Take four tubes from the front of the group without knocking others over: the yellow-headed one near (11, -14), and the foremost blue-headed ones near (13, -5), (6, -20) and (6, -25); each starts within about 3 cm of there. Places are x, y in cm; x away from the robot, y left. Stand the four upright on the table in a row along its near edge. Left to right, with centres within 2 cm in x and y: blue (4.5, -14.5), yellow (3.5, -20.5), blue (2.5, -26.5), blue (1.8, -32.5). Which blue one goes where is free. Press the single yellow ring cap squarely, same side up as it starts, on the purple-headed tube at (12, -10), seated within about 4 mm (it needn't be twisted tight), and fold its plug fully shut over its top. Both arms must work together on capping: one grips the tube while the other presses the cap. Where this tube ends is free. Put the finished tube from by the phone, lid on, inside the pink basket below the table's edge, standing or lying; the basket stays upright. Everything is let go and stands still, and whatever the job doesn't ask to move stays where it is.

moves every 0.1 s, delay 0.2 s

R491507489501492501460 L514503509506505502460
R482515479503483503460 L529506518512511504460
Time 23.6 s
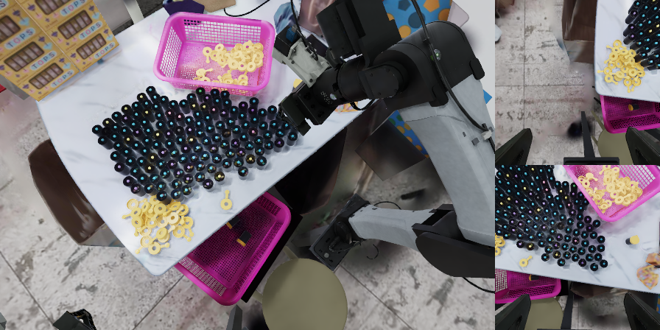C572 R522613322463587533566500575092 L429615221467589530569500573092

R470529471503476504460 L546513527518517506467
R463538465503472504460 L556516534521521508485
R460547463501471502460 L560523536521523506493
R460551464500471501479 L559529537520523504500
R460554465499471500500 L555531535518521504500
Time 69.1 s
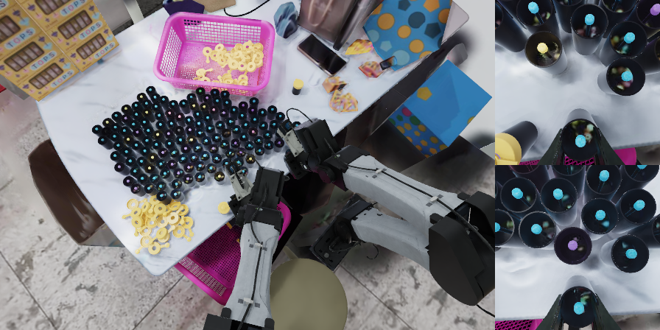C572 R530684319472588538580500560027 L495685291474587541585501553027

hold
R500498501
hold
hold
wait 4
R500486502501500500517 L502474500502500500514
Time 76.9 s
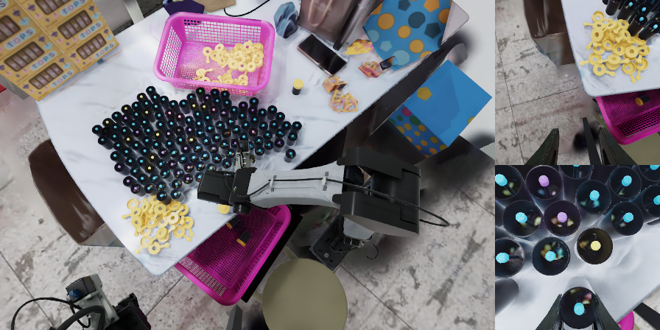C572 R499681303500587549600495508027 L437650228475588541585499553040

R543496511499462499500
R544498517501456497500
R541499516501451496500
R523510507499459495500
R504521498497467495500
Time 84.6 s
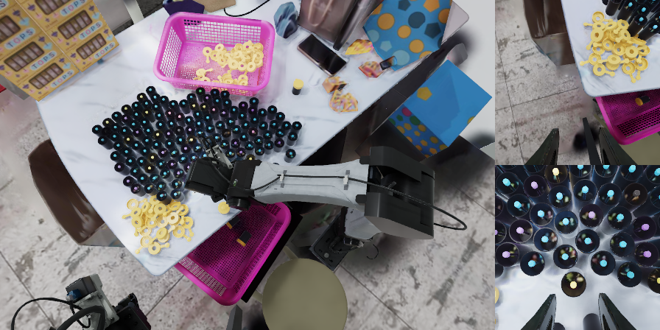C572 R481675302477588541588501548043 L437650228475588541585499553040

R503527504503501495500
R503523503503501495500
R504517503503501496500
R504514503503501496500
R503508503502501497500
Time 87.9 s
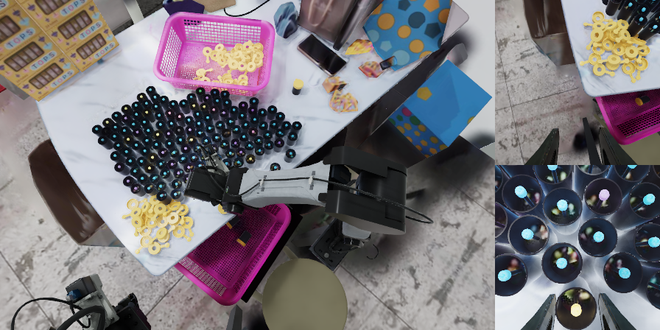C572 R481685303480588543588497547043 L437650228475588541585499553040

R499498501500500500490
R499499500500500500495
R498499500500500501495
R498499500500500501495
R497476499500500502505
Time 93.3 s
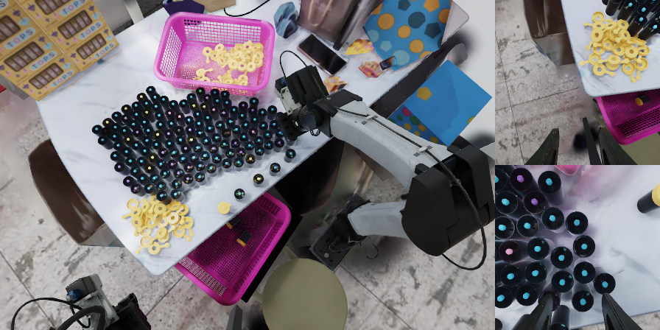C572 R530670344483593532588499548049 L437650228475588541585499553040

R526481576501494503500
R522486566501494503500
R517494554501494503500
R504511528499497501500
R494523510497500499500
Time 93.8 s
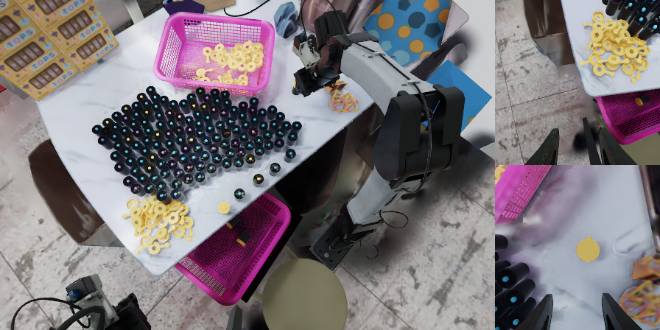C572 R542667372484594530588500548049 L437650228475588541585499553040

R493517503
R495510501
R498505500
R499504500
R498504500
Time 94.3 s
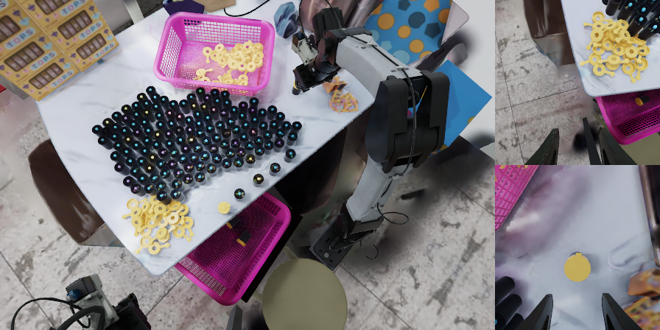C572 R542672374486595528588499547049 L437650228475588541585499553040

R498504500
R498504500
R498504500
R498503500
R499502500
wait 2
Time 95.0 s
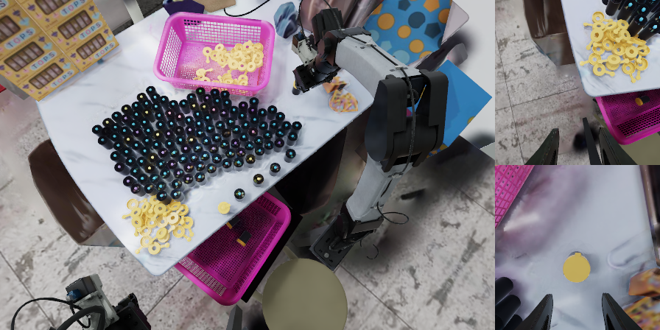C572 R542673374486595528588499547049 L437650228475588541585499553040

hold
R498506502
R497512505
R496521506
R495528506
R495527504
R495524502
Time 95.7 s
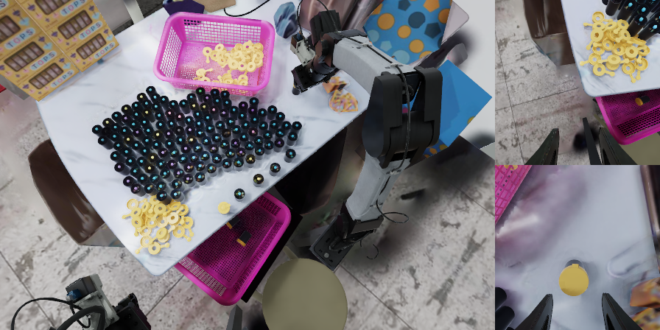C572 R541678378486594529588499547049 L437650228475588541585499553040

R496515500
R497510500
R497506498
R497504498
R498503497
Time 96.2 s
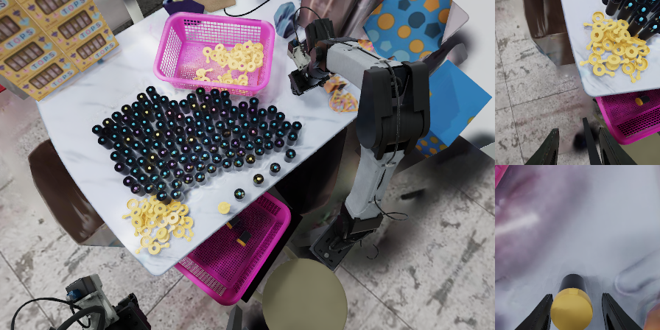C572 R540684379486595528588499547049 L437650228475588541585499553040

R498503497
R498503497
R498503497
R498503497
R498502498
R498502498
R498501499
R499501499
hold
R499501499
hold
R499501499
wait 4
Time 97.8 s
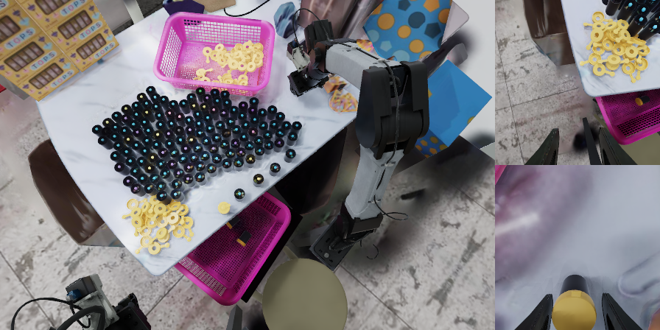C572 R540685379485595528588500547049 L437650228475588541585499553040

R500500499500500500474
R500500499500500500474
R500500500500500500488
R500500500500500500493
R500500500500500500493
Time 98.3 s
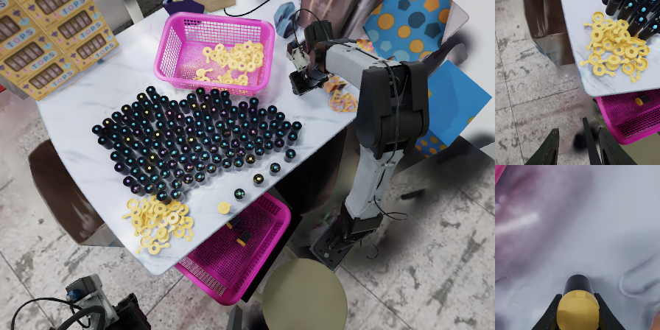C572 R540685379485595527588500547031 L437650228475588541585499553040

R500500500500500500493
R506476501502500500490
R513452502504500501490
R512432492505496502490
R507416489509492503490
R494431468512484504490
R482457446512477503490
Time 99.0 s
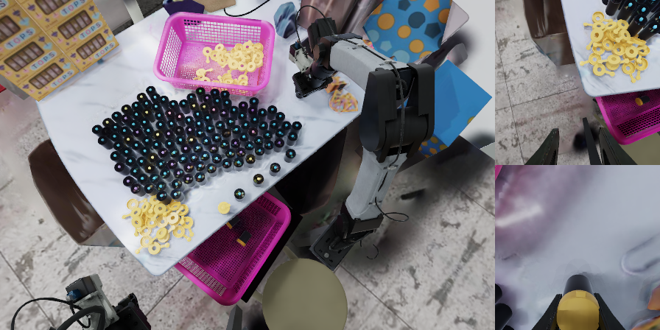C572 R542676371484597520587504549031 L437650228475588541585499553040

R482482422507474501490
R481493415503472500490
R486492415503473501490
R488491415503474501490
R486493414502474501490
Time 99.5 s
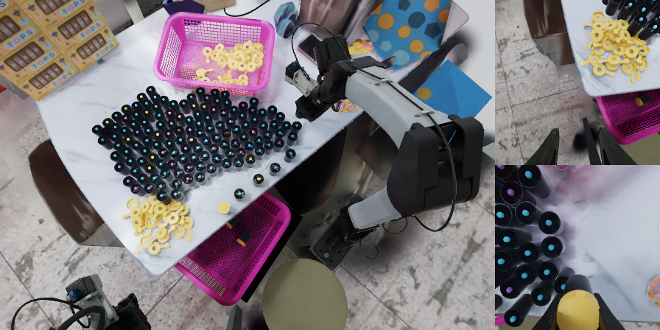C572 R537668341475595519570503571031 L437650228475588541585499553040

R483494418503474501490
R481496424504477500490
R480497428503481499490
R471497434504483500490
R463497440504485501490
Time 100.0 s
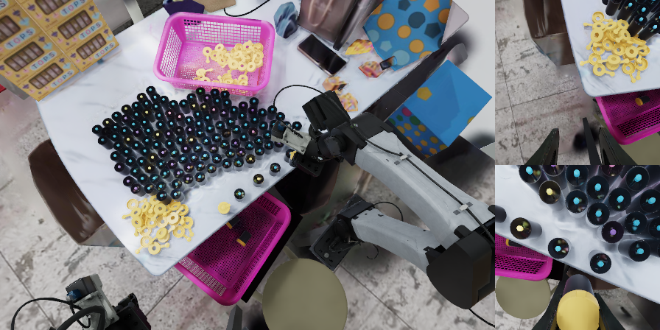C572 R529667304470595509538503592031 L437650228475588541585499553040

R452495444503486502490
R444493448503488502490
R441494450502489502490
R436492452502490503490
R436494453502489504490
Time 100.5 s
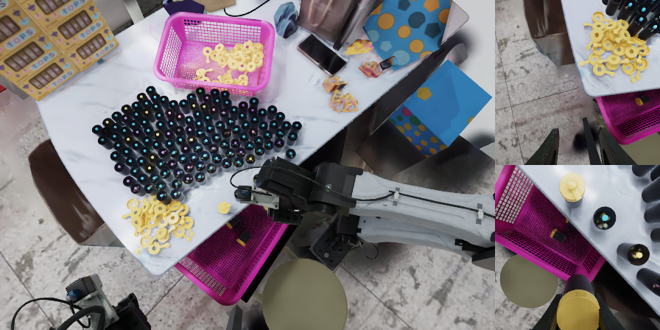C572 R509670275470595498503503600031 L437650228475588541585499553040

R435497452502487505490
R440509453502484505490
R443519454502481505490
R461539464501484502490
R476554472501486499490
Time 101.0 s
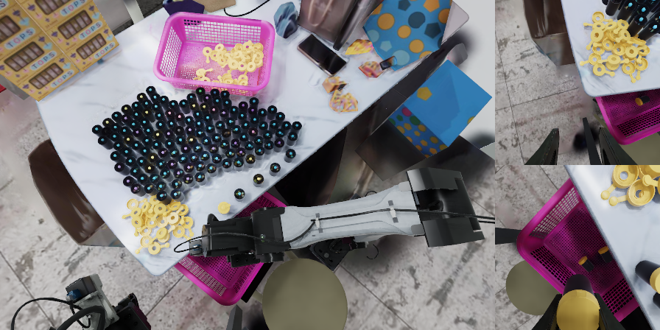C572 R485677252470595491479503598031 L437650228475588541585499553040

R489561484501491499490
R498566492501494499490
R503567499501496498490
R504567501501497498490
R503564499501496499490
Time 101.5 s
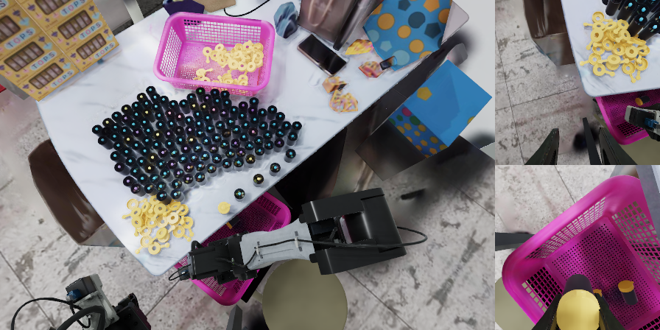C572 R478705245471595487469503595031 L437650228475588541585499553040

R503561498500495499490
R495540497500495501490
R486522496500496503490
R487508502502502504490
R493506509504507503490
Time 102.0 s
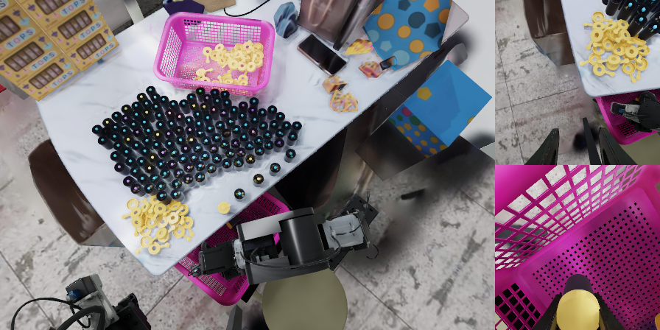C572 R481729245474596486466504594031 L437650228475588541585499553040

R498503510504507501490
R499502509504506500490
R497500506503503501490
R496499505502502501490
R497499504502502501490
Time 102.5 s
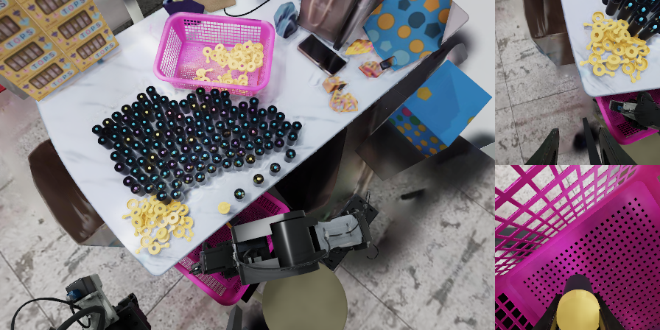C572 R480731246472595488470503595031 L437650228475588541585499553040

R496498504502502501490
R496498504502502501490
R496498504502501501490
R496498504502501501490
R496498504502501501490
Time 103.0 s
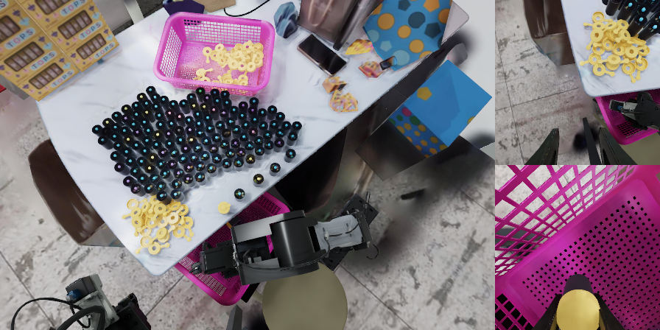C572 R480731246472595489471503596031 L437650228475588541585499553040

R496498504502501501490
R496498504502501501490
R496498504502501501490
R496498504
R496498503
R496498502
R496498501
R496498501
R496498500
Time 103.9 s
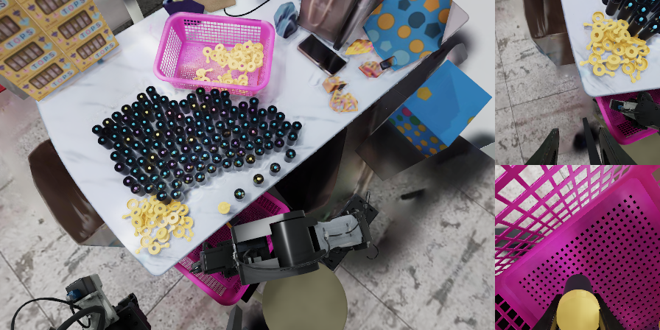C572 R480731247472596490471501596031 L437650228475588541585499553040

R496498500
R496498500
R496498499
R496498499
R496498500
R496498500
R496498500500500501516
R496498499500500501516
R496498499500500501511
R496498500
R496498500
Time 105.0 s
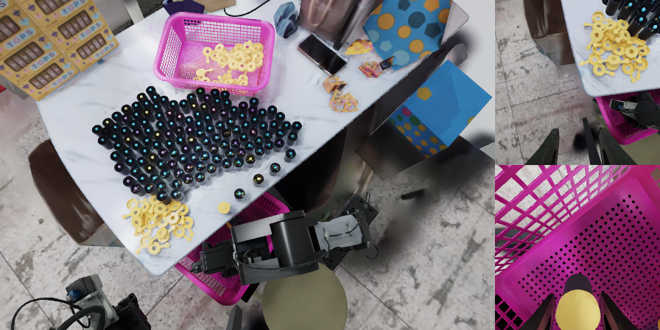C572 R480731247472596491471501596045 L437650228475588541585499553040

R496498500
R497484502
R498470504
R495449504
R492435503499499505500
R486424501499499507500
R482418498498499508500
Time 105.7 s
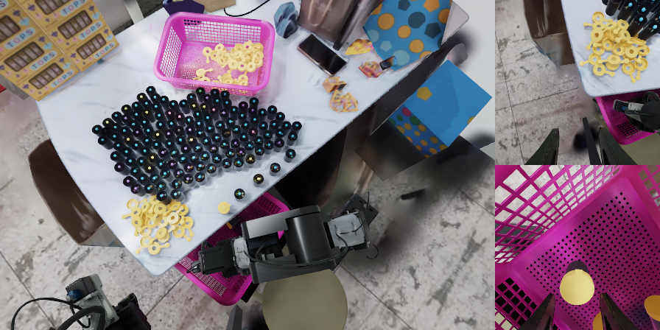C572 R482720248475597492472501596046 L437650228475588541585499553040

R481416497498499509500
R480415497498499510500
R486417498498499508500
R489419498499499507500
R488423500498499508500
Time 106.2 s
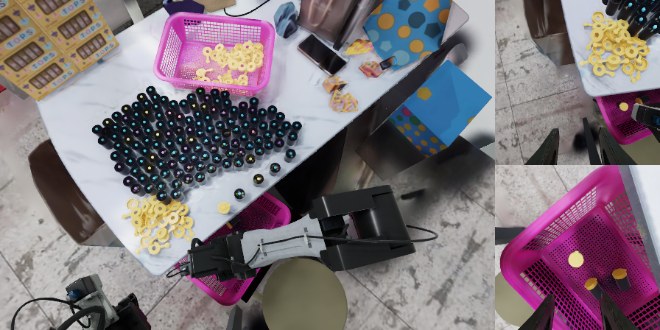C572 R481690248475596492472501596046 L437650228475588541585499553040

R486426501498499510500
R489444501498499509500
R491460500499498507500
R497492496499498502500
R501514492500498499500
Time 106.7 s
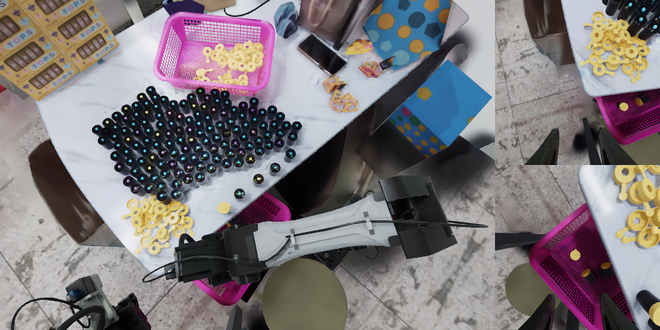C572 R479667248470595491472500596046 L437650228475588541585499553040

R501515493
R504515496
R503509497
R502505497
R502505497
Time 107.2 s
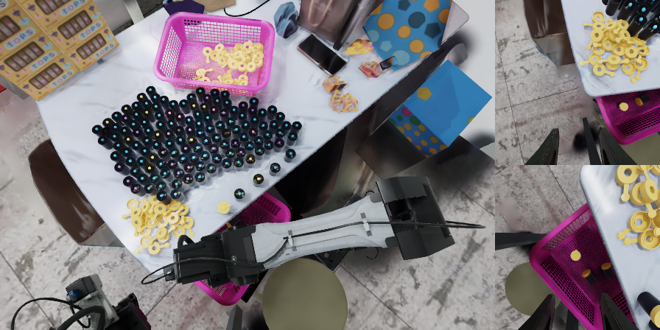C572 R478669247471595491472500596046 L437650228475588541585499553040

R502505497
R502505497
R502505497
R502504498
R501502499
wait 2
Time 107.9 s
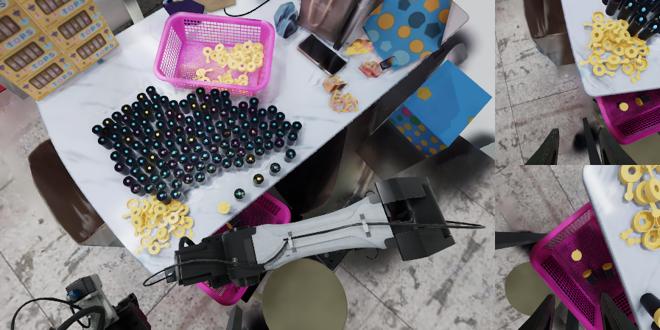C572 R479670247471595491471500596046 L437650228475588541585499553040

hold
hold
hold
hold
hold
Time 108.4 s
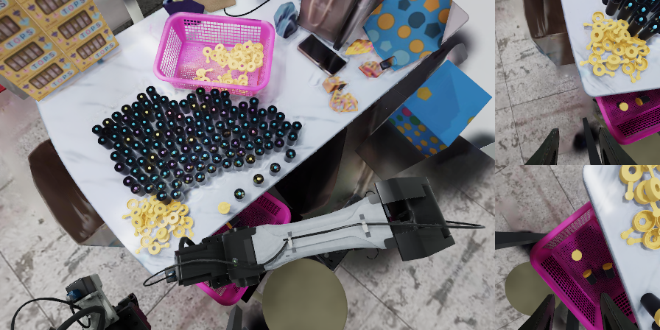C572 R479671247471595491471500596046 L437650228475588541585499553040

hold
hold
hold
hold
hold
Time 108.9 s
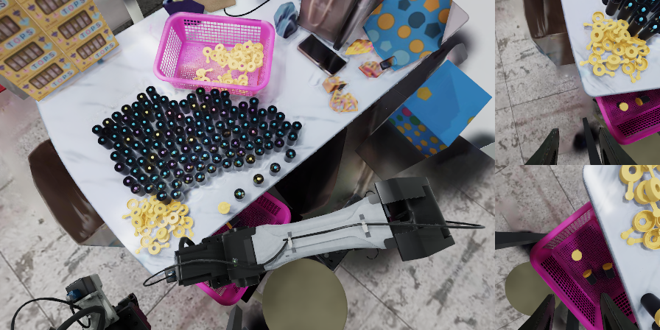C572 R479671247471595491471500596046 L437650228475588541585499553040

hold
hold
hold
hold
hold
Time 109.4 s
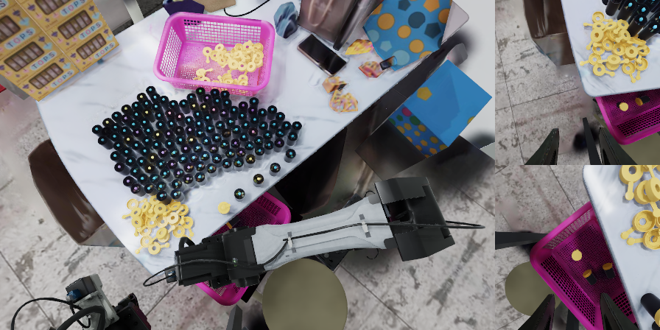C572 R479671247471595491471500596046 L437650228475588541585499553040

done
